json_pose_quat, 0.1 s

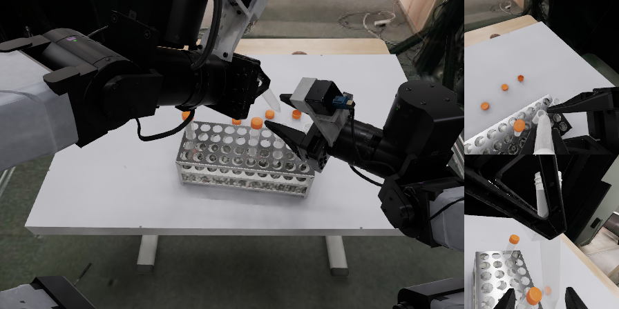R 280 -57 192, 58 81 -11, 78 -51 37, 45. L 284 -21 248, 55 -64 -53, -65 -73 21, 15. Camera -56 14 549, 59 0 -81, 0 -100 0
{"right": {"position": [0.280, -0.057, 0.192], "rotation": [0.184, -0.587, -0.462, -0.639], "gripper": 0.045}, "left": {"position": [0.284, -0.021, 0.248], "rotation": [0.255, 0.836, -0.262, 0.410], "gripper": 0.015}}

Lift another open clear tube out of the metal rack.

{"right": {"position": [0.290, -0.047, 0.207], "rotation": [0.178, -0.571, -0.463, -0.654]}, "left": {"rotation": [0.254, 0.836, -0.261, 0.410], "gripper": 0.000}}
